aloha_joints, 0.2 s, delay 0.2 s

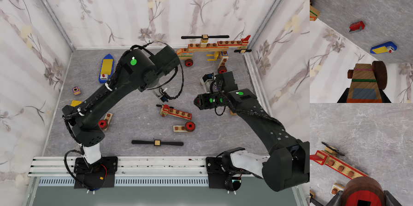R joints 17 68 50 -42 -17 4, 267 -183 141, 37 41 -83, 32 -90 -29, 51. L joints -56 107 129 -94 -36 89, 291 68 319, 63 16 -76, -57 76 -31, 31. Camera -127 9 879, 47 2 -88, 1 -100 -2
[-0.973, 1.870, 2.247, -1.649, -0.624, 1.549, 0.32, 0.295, 1.193, 0.869, -0.730, -0.305, 0.076, 0.53]

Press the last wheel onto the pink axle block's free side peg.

[-1.135, 1.838, 2.061, -1.450, -0.966, 1.539, 0.00, 0.357, 1.211, 1.029, -0.678, -0.476, 0.289, 0.10]
